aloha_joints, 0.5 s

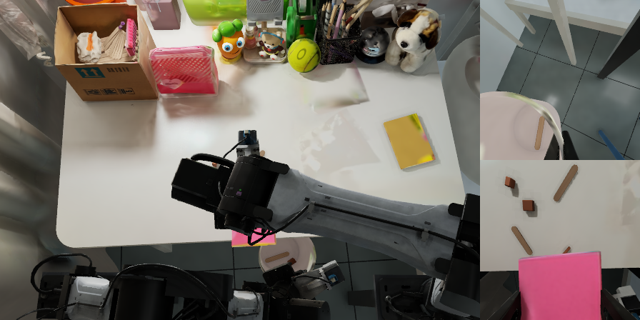R joints 70 105 87 -68 9 68, 144 16 115, 16 0 -99, 4 -100 0, 70. L joints -95 127 50 12 -27 -22, 45 -85 -96, 42 -42 -80, -87 -45 -22, 5. Camera -2 -1 851, 30 5 -95, 1 -100 -5
[-1.655, 2.212, 0.874, 0.211, -0.470, -0.387, 0.05, 1.225, 1.840, 1.521, -1.195, 0.151, 1.178, 0.74]

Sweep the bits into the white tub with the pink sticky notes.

[-1.678, 2.105, 0.706, 0.312, -0.486, -0.408, 0.00, 1.104, 1.885, 1.478, -0.999, 0.309, 1.062, 0.68]
